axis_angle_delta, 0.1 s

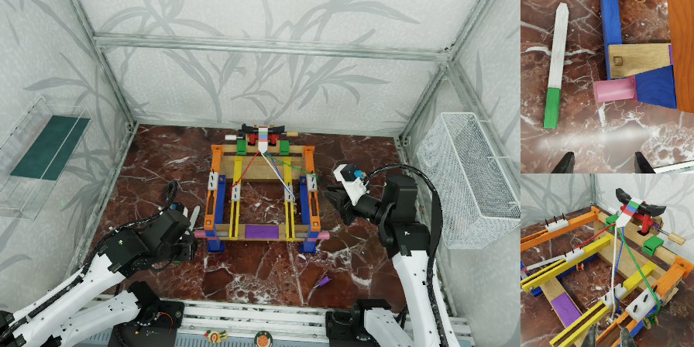R 265 -177 297, 59 72 -37, 77 -64 0, 16. L 155 193 153, 44 -21 -87, -4 -98 22, 43. Camera -155 -23 967, 57 3 -82, 6 -100 0

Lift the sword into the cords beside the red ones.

right position: 0.0 0.0 0.0; gripper: 1.6
left position: -0.1 2.3 -2.5; rotation: 0.62 0.53 -0.57 9.7; gripper: 4.3
